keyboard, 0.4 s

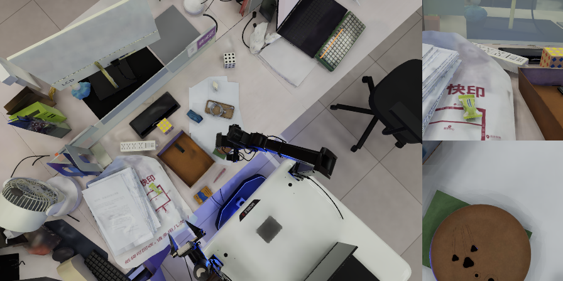R 84 1180 136, -41 91 5, 9 -1 100, 87. L -134 1108 -237, -59 5 81, 80 -6 59, 88. Camera 1279, 0 99 13, 100 0 0

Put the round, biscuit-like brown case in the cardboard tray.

R> d13 f10 w1 q2
